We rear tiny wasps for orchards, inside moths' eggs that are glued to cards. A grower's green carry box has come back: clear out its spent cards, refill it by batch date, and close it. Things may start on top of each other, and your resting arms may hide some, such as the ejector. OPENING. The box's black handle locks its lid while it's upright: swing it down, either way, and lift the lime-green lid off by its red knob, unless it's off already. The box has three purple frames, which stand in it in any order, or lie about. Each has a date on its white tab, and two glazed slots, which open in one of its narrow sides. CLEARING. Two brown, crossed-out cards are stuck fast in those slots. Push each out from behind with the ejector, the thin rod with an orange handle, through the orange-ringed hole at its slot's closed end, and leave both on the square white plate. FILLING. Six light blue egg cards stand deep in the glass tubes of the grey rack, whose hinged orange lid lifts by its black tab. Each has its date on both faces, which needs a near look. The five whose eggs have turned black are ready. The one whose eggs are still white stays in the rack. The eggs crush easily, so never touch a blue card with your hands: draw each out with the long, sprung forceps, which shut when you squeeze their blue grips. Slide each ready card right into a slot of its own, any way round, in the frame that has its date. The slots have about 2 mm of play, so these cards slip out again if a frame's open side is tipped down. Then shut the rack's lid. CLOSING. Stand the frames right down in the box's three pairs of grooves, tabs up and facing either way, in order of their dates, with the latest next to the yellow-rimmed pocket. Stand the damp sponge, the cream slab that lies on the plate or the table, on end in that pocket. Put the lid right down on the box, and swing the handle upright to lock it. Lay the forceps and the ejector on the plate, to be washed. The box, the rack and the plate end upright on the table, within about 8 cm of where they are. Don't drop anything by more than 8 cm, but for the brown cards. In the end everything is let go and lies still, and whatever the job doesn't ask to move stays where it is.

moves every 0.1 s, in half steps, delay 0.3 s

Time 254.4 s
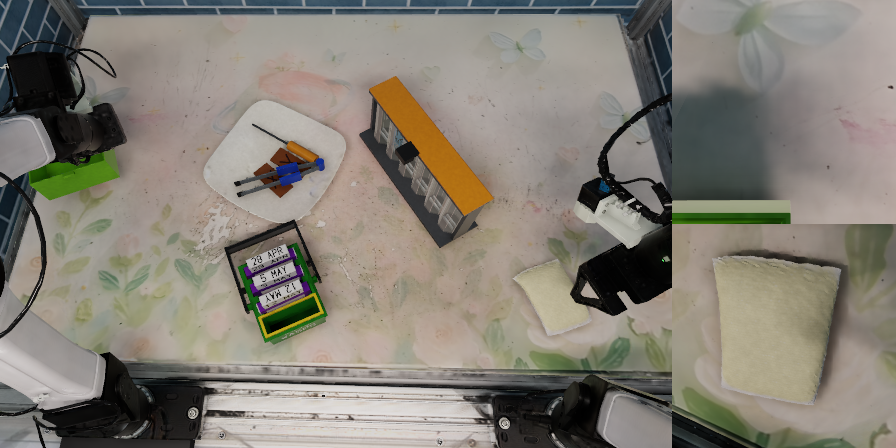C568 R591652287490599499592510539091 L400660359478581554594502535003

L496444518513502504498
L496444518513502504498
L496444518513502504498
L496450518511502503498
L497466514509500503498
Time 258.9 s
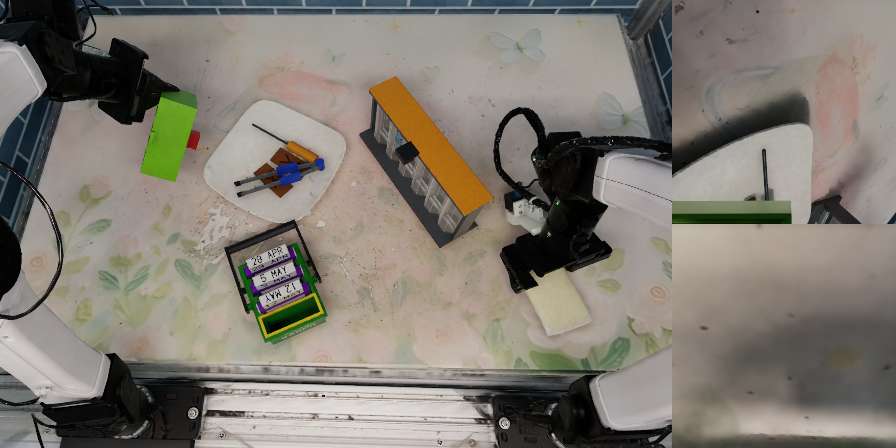C568 R583677295511596474595497531091 L437640365553574541538436567003

R501500496496500499466 L567458509466500434498
R501500496497500500466 L565458507465500433498
R501500496497500500481 L561460506463502434498
R500500497499500501494 L557460504462504433498
R500500497499500501494 L551460507462506433498
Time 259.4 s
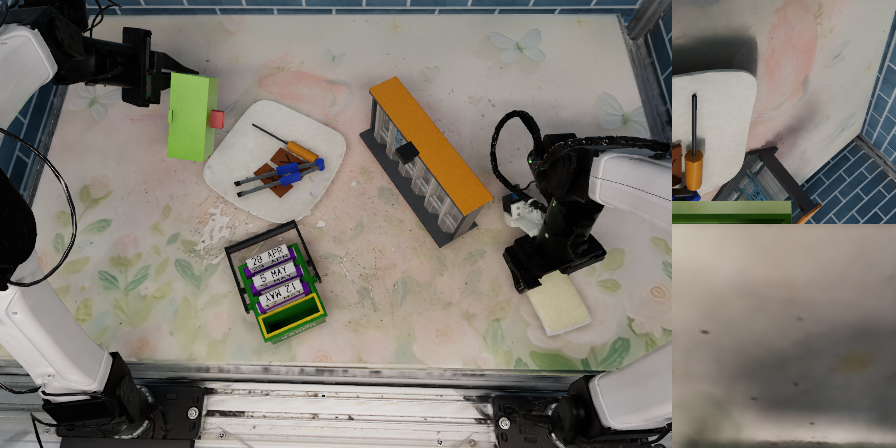C568 R583678295513595472595497532064 L444637370572560535515438577003

R500500497499500501494 L545458508462506433498
R500486492497500500504 L540458505462508433498
R500472486494500500500 L531458505465510436498
R500460486494500500500 L524460504471510444498
R500452494 L518462501476510452498
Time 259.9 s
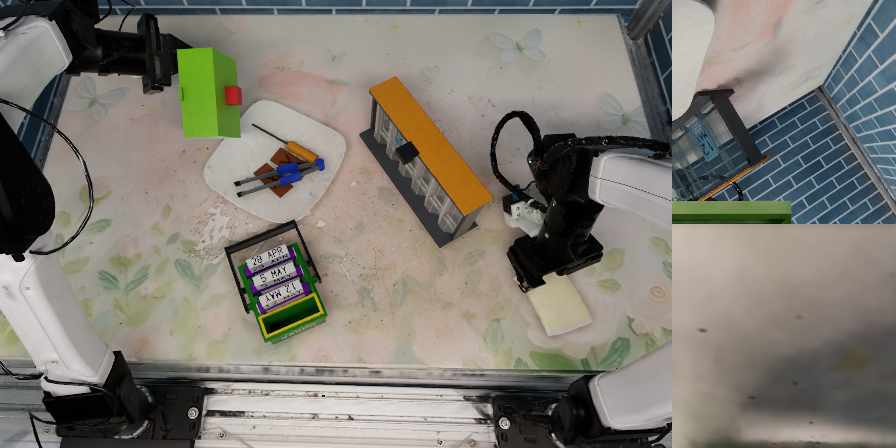C568 R583678295513595472595497532064 L450636375587541527497450587003

R499448507 L517464497479510461498
R499454513507500501500 L513464495484508468498
R499460513507500501500 L510468493487508473498
R499464513507500501500 L508474489488508478498
R499464516510500501500 L508476489490508479498
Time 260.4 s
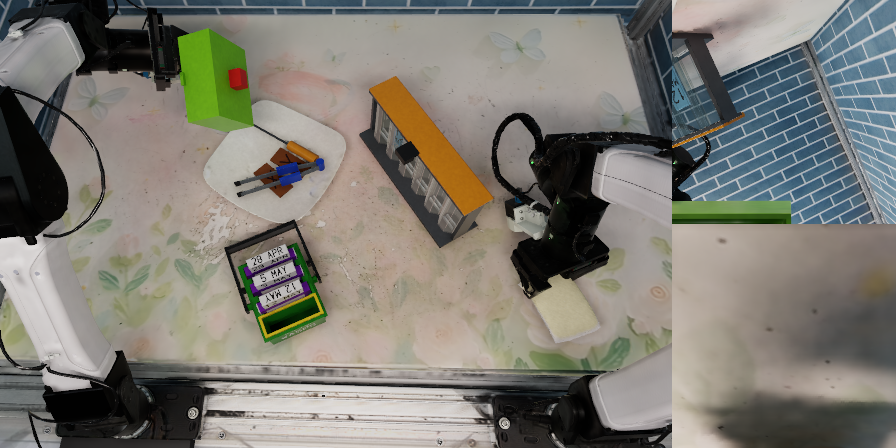C568 R583673292513594467595498532064 L453635378594527522490460591003

R499462521513500501500 L507480487488506480498
R499460521513500501500 L507480487488506480498
R499466521513500501500 L505484489490506482498
R499472516510500501500 L504486490493506487498
R499476513510500501500 L501490493496504490498
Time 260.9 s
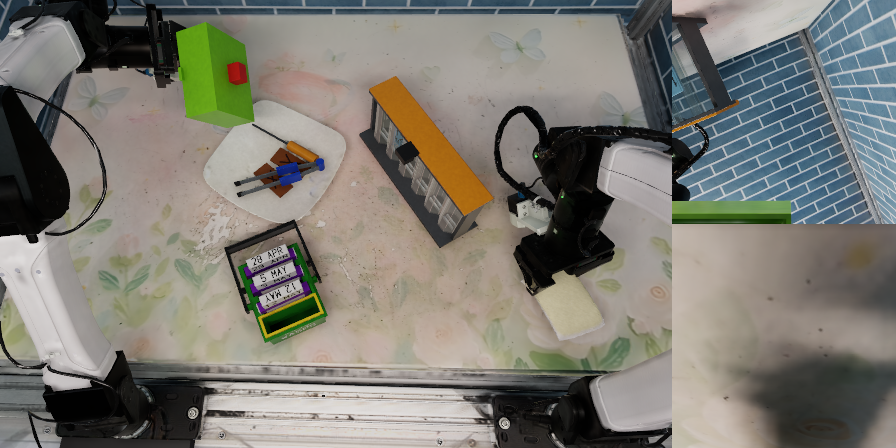C568 R583670292513594467595498532064 L453634377595524521489462592003

R499478513510500501500 L500492494497502494498
R499478516510500501500 L498494496
R499478516510500501500 L500498497
R499482513508500500500
R500488508
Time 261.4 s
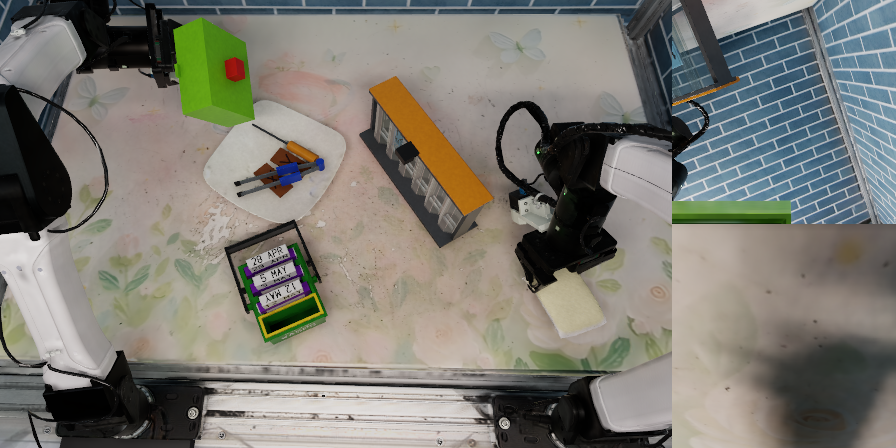C568 R583669293513594468595498532064 L454632377597518518489465593003

R500496503
hold
hold
hold
R494482494511506508490
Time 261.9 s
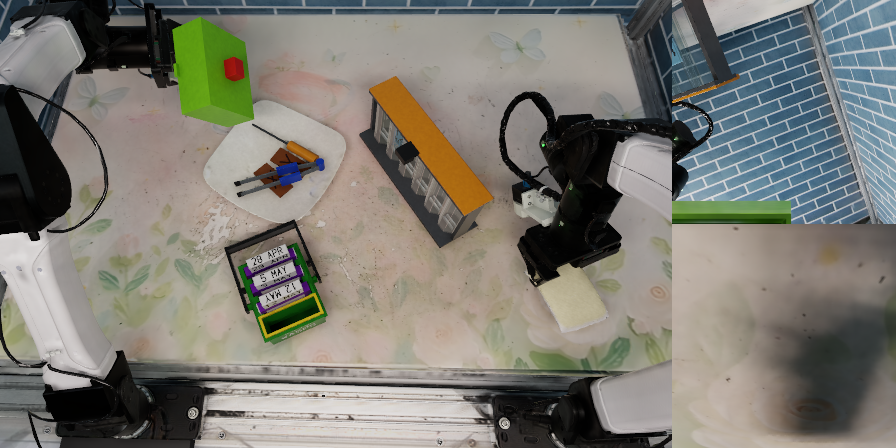C568 R583667294513595472595497532064 L454632377597518518489466593003

R490460487523512517490
R471446481534514522504
R453448471537514525500
R430466469533510523500
R417478473530508521500
R408484484530506521500
